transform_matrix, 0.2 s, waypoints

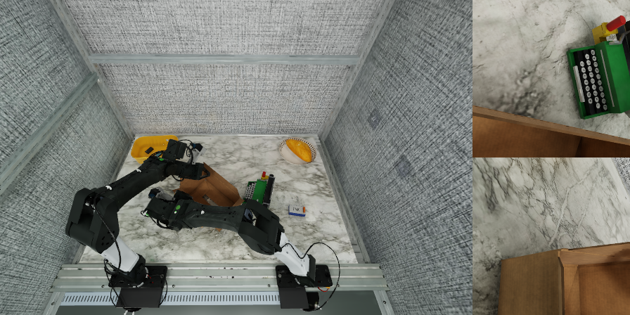R 269 168 139, 80 14 -58, 56 -50 66, 3. L 359 67 167, 28 -67 -68, -44 -72 53, 0. Camera -125 -52 873, 63 -1 -78, 0 -100 0
right matrix: 0.197 0.560 0.804 0.269 0.856 -0.498 0.137 0.168 0.478 0.661 -0.578 0.139; gripper: 0.003
left matrix: 0.852 -0.439 0.284 0.359 -0.148 -0.723 -0.675 0.067 0.502 0.533 -0.681 0.167; gripper: 0.000

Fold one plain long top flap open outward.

right matrix: 0.206 0.566 0.799 0.270 0.852 -0.505 0.138 0.168 0.481 0.652 -0.586 0.135; gripper: 0.000
left matrix: 0.843 -0.418 0.338 0.393 -0.096 -0.736 -0.670 0.038 0.529 0.532 -0.661 0.155
